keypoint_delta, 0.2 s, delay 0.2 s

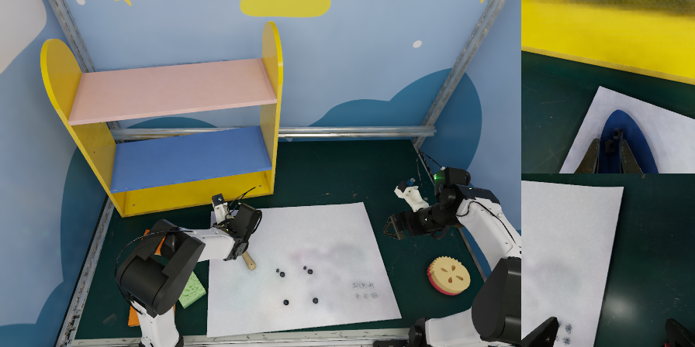R 407 757 430, -26 93 26, 94 18 29, 92. L -107 848 492, -32 65 68, 91 1 41, 19. Camera 875, 1 77 64, 100 -2 0

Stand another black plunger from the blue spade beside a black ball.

R500500500496499498504501501 L501500500496499498506500503
